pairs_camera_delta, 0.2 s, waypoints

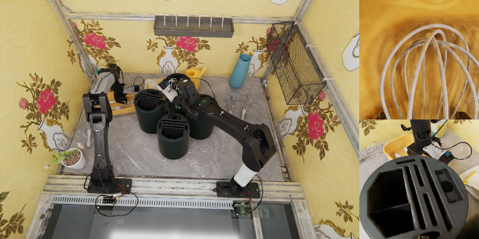R -81 -87 873, -75 -13 65, 52 -72 46, 1. L -339 -127 1161, 11 43 90, 20 88 -44, 55. Camera 941, 1 -53 -85

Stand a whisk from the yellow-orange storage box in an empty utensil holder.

R: grip=+1 | L: position x=+7 y=+12 z=+13 rotation rx=-0.7 ry=+0.0 rz=-0.5 grip=+1
